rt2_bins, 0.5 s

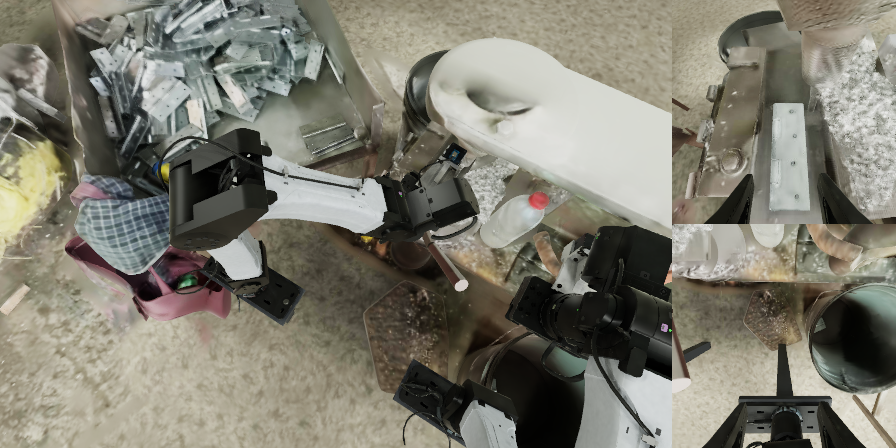R 170 -215 200, 23 -1 -97, 1 -100 1, 52. L 326 8 110, 76 0 -65, -6 -100 -7, 48. Camera -46 -4 756, 30 19 -93, 53 -85 0

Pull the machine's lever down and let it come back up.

0 136 167 132 127 136 197 98 99 202 160 115 153 136 126
